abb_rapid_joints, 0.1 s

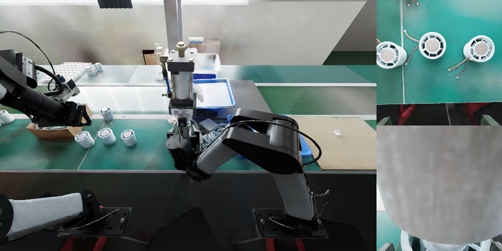R joints 64 125 54 56 63 12, 333 33 94, 99 1 -12, 1 -100 3, 82. L joints 23 69 71 -70 10 22, 246 385 221, 40 -1 -92, 0 -100 1, 76. Camera -79 11 565, 67 0 -74, 1 -100 0
T_ROB_R: MoveAbsJ [63.8,124.7,53.8,55.9,62.6,11.9], vmax, fine, tool0;
T_ROB_R: g_MoveTo 82.3;
T_ROB_L: MoveAbsJ [23.4,68.8,70.7,-70.4,9.8,21.6], vmax, fine, tool0;
T_ROB_L: g_MoveTo 75.6;

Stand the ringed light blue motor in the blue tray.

T_ROB_R: MoveAbsJ [63.8,124.6,53.9,55.8,62.8,11.8], vmax, fine, tool0;
T_ROB_R: g_MoveTo 78.3;
